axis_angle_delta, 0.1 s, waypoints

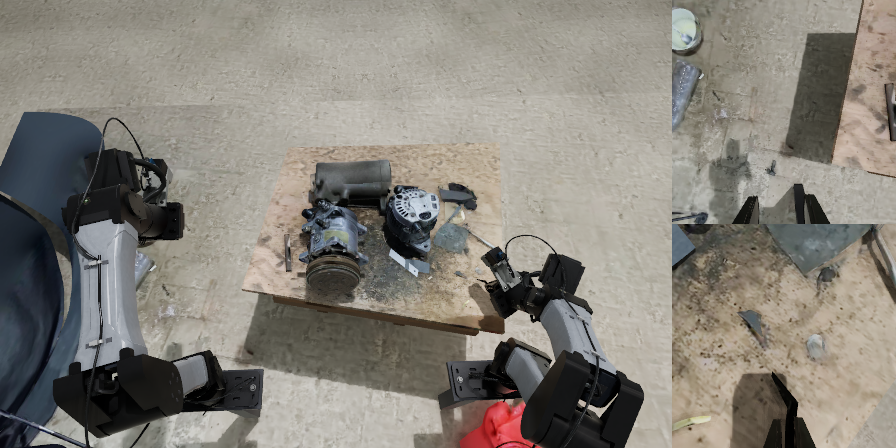R 203 -335 39, 54 23 -81, 48 -87 8, 8. L 279 363 249, 45 0 -89, -1 -100 0, 26. Camera -122 48 901, 51 -2 -86, -4 -100 0

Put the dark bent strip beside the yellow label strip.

right position: -0.4 0.8 -0.2; rotation: -0.04 -0.71 0.70 4.6; gripper: 0.5
left position: 0.0 0.1 0.0; rotation: -0.71 -0.70 -0.03 0.4; gripper: 2.6
